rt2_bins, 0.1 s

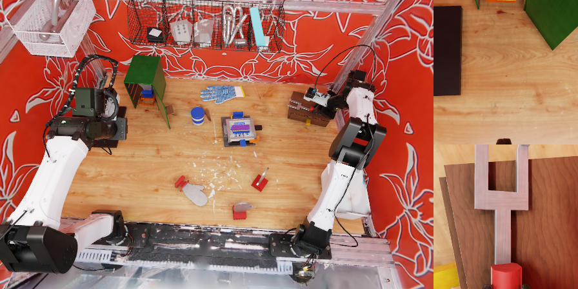R 543 -418 77, 41 31 -86, 89 -36 29, 21. L 295 310 217, 58 1 -82, 2 -100 0, 0. Camera -118 -13 857, 50 1 -86, 6 -100 2

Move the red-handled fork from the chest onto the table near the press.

0 128 128 128 128 128 128 215 128 128 128 128 128 128 255
